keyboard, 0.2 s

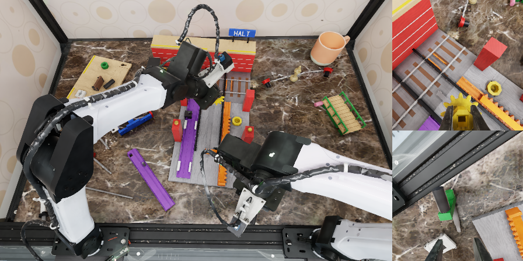R 129 602 106, 6 99 -8, -83 9 55, 35. L 44 586 411, 56 74 37, 56 0 -83, 20. Camera 702, -2 90 44, 100 3 0

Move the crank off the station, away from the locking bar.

R> d8 f8 s7 q3 L> d16 f9 s10 e2 x20
